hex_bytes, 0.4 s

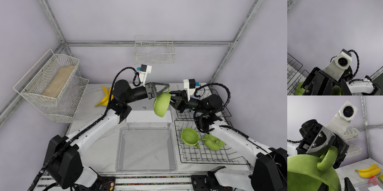R 106 426 357, -96 -21 20, 16 21 97, 24. L 100 373 368, 96 -20 17, -2 -71 -70, 11. Camera 796, 1 76 64, 100 -1 0

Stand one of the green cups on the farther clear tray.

7C48015AF7597D4879B9A8067D97F58187DC813FFF
